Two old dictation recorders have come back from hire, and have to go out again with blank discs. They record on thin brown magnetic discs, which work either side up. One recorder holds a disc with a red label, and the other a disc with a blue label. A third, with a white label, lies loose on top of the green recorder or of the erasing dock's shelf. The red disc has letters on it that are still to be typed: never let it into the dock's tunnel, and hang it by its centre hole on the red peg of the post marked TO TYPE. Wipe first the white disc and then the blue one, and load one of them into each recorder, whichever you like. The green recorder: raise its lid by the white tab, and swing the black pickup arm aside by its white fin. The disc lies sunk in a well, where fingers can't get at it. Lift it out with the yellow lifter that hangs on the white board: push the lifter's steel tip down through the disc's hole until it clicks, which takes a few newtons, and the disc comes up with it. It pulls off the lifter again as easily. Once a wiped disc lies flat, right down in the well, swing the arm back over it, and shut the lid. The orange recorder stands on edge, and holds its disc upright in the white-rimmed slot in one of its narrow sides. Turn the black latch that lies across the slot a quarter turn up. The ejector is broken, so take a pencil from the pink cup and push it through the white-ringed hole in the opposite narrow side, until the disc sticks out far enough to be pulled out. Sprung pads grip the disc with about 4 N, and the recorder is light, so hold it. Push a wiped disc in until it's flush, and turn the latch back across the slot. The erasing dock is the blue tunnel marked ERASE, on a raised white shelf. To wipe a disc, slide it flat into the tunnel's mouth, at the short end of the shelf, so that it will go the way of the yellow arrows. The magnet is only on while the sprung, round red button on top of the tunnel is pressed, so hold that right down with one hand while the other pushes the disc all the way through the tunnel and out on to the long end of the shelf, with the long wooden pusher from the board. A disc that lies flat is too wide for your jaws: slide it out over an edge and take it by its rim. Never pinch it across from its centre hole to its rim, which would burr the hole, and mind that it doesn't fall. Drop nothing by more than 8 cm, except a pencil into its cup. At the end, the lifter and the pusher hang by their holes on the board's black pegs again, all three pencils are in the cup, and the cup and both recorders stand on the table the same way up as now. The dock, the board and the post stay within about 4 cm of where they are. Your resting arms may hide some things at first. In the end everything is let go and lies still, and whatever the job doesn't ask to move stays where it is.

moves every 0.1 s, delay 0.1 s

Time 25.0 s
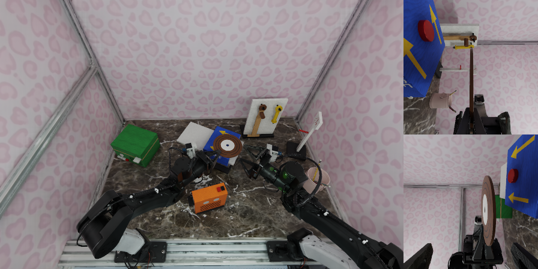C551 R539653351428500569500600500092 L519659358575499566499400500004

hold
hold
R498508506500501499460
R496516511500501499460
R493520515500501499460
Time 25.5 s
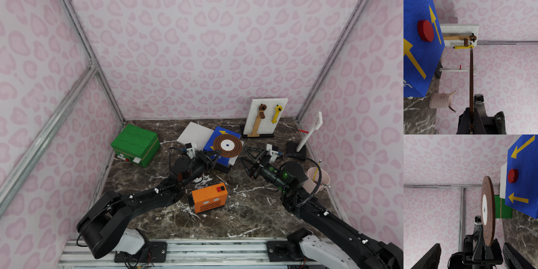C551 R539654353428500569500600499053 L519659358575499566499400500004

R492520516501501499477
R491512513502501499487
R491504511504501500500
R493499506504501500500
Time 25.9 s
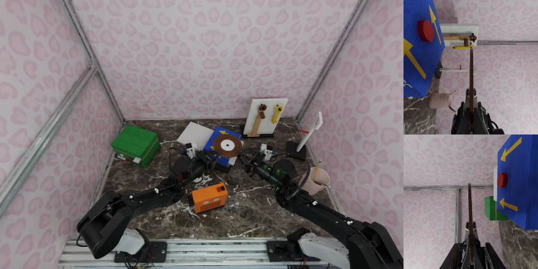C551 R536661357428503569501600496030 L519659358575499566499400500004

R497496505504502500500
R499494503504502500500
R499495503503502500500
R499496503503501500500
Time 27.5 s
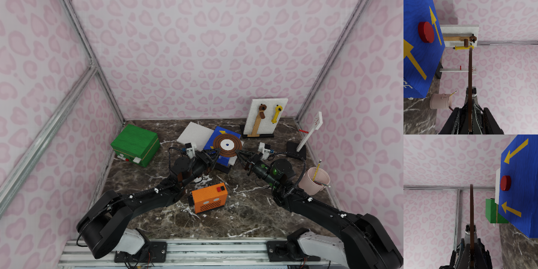C551 R535660358429501570501600500003 L519659358575500566500400500029

R500498499
R500499499 L492501494
R500499499 L484501487
L479502482
L477503482
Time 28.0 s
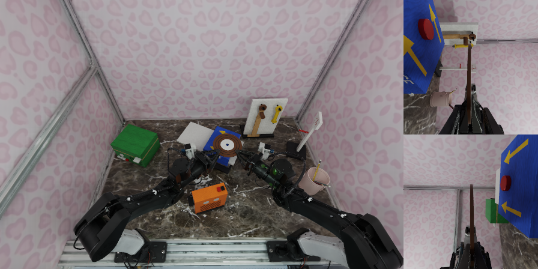C551 R535660358429501570501600500003 L516658355576498565498400498029

R513504503500498501498 L482507487
R527509508500497503498 L487512491496500502500
R533512510500497503498 L490514494496500503500
R534520505499494503498 L492514495496500503500
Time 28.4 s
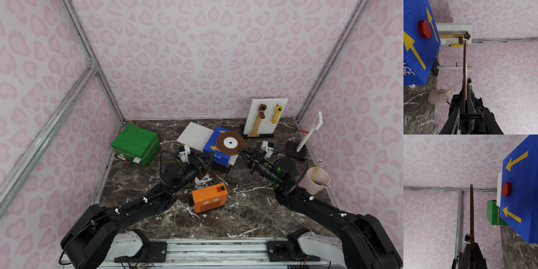C551 R543659363430498572499600502003 L512656351576496565497400497029

R531523497498490503498 L492513496496500503500
R527520494499489503498 L493512496496499502500
R529519491500489502498 L494512498496499502500
R528518488500488502498 L495513499496499502500
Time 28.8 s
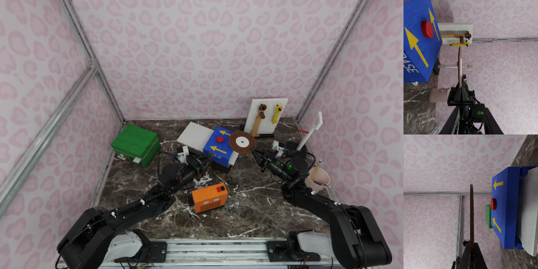C551 R554664365428497570497600501003 L510656350576496564497400497029

R527518487500489501498 L496513500496499502500
R523525487499487499498 L496513500497499502500
R518530487499486498498 L496513500497499502500
R515532488498487498498 L497510500497499502500
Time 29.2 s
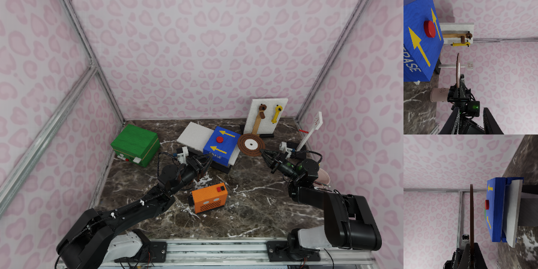C551 R565669365424496565496600502003 L510658350576497565498400498029

R506529490499488498498 L498505500
R498523492501489498498
R495520494501491497498
R497516497502493497498
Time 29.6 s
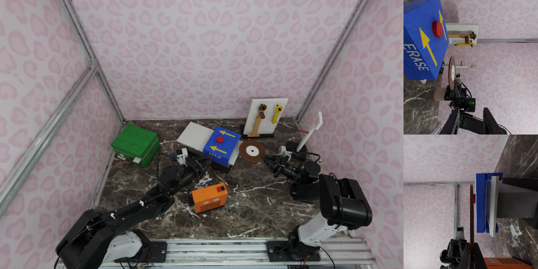C551 R567679364417499556497600498003 L510659350576500565499400500029

R498513498502495497498
R498514499501496498498
R499515498499497499498
R499515499499497499498
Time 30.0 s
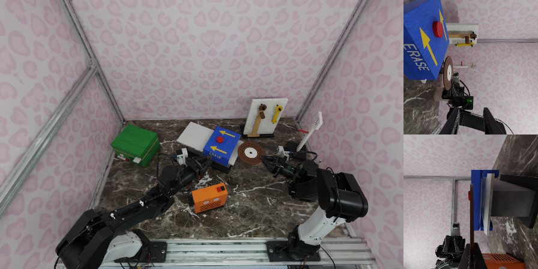C551 R567681364415499553499600501003 L510660350576500565499400500029

R499515499499497499498
R499512499
R500510498
R500507497
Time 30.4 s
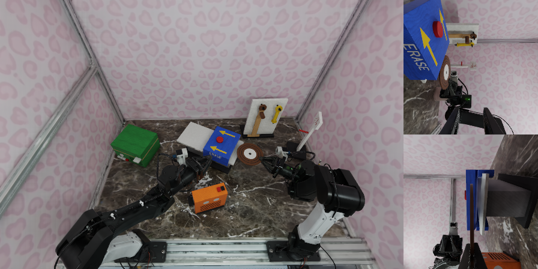C551 R567684365414499552500600501003 L510660350576500565499400500029

R500507497
R500508497
R500508497
R500507498
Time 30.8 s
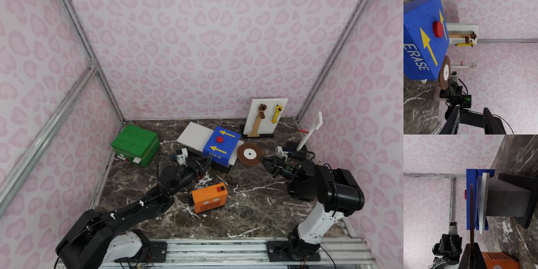C551 R566684365414499551500600502003 L510660350576500565499400500029

R500505498
R500504498
R500504498
R500503498
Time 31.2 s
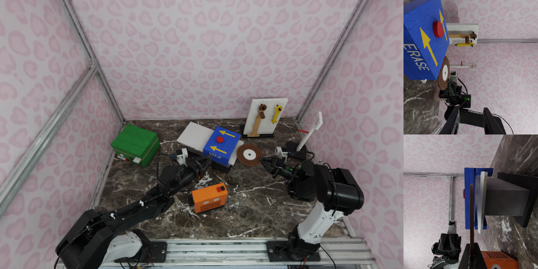C551 R566685364414499550500600502003 L510660350576500565499400500029

R500503498
R500502499
hold
hold
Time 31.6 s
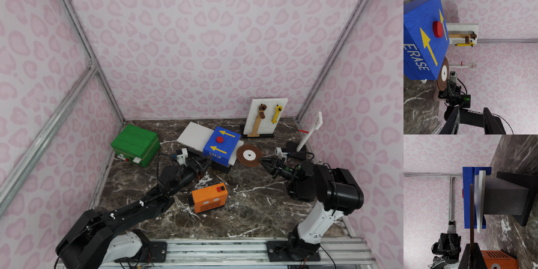C551 R566685364414500550500600501003 L510660350576500565499400500029

hold
R496504503
R491507507
R487508510
R484503513
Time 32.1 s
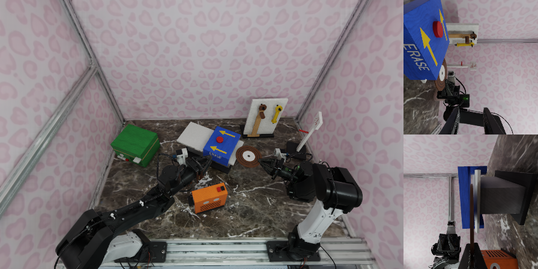C551 R565688364413501550500600498003 L510660350576500565499400500029

R485498515503502499498
R485498515503503499498
R485498516502503500498
R485498517502503500498
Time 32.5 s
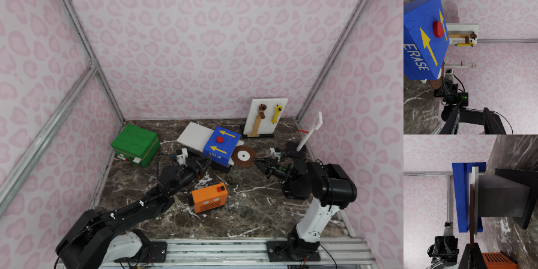C551 R560689366413501548500600499003 L510660350576500565499400500029

R486498517501503500498
R486498516501503500498
R485498516501503500498
R484498516501503500498
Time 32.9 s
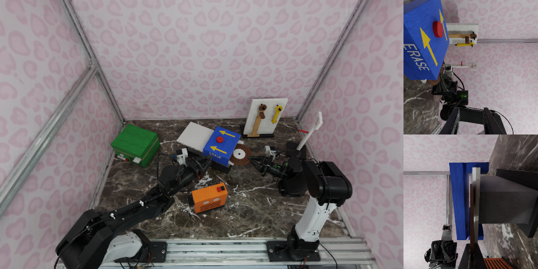C551 R555689369413501548501600500003 L510660350576500565499400500029

R489498514500503500498
R495498511500503500498
R498499508
R499499507
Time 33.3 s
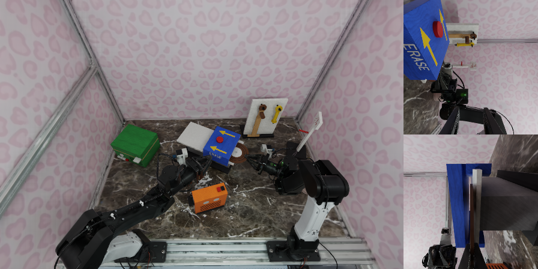C551 R552689371413501549501600500003 L510660350576500565499400500029

R499499507501502500528
R499499507501502500528
R499498506501502500518
R499498503
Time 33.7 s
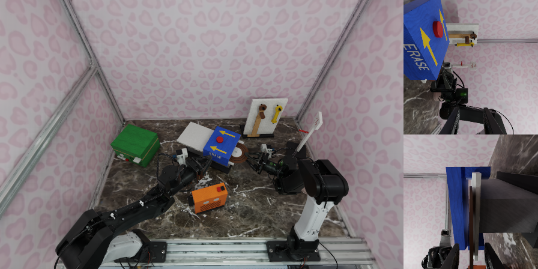C551 R551689372414501550501600500030 L510660350576500565499400500029

R500498501
hold
R513499493
R526499486502500499500
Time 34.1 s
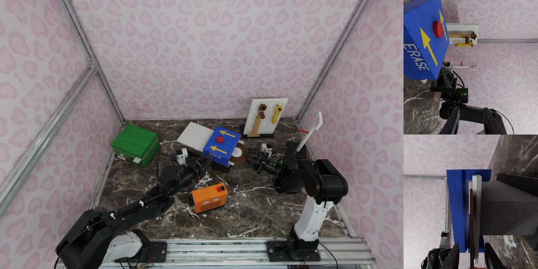C551 R551689373414501551501600500030 L510660350576500565499400500029

R533499480
R529494483510500495500
R519486487518499491500
R511482494524500487506
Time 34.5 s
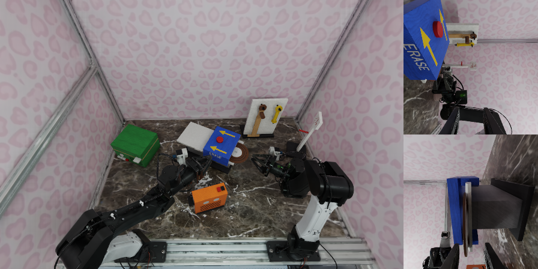C551 R562690371417502556504600502030 L510660350576500565499400500029

R509483498526502485506
R509486501525503484506
R510488504524504484500
R510488507524505484500
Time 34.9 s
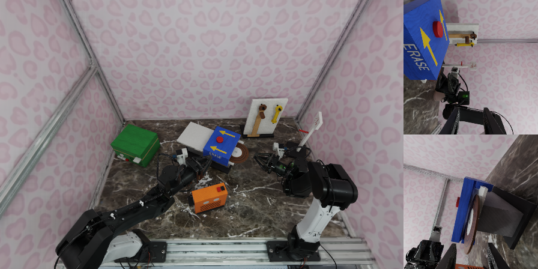C551 R563687371417501556516596522037 L510660350576500565499400500029

R511487510525506483500
R511487511525506483505
R512486511525507483505
R511486512524507482505
